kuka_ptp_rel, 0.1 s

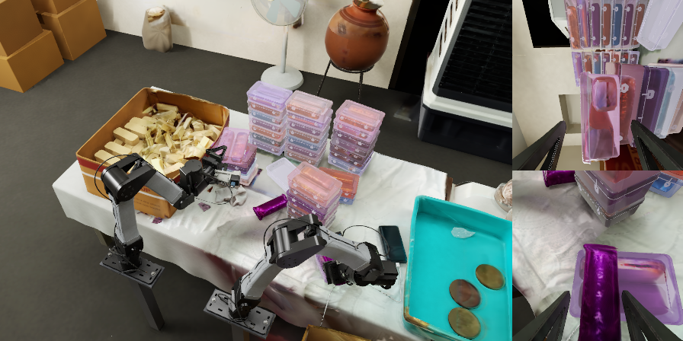R joints -61 114 76 -65 -39 -108, 245 -425 63, 47 45 -76, 68 -73 -1, 70. L joints -23 98 34 63 -15 90, 437 63 187, 99 -13 -2, -2 2 -100, 88. Camera -462 -466 1200, 63 28 -72, 41 -91 0

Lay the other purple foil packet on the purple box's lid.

R: PTP_REL {A1 -0.01, A2 -0.53, A3 1.10, A4 -1.31, A5 0.00, A6 -0.01}
R: GRIP(70.0)
L: PTP_REL {A1 -0.31, A2 -1.24, A3 -1.21, A4 0.01, A5 -0.31, A6 0.00}
L: GRIP(87.9)
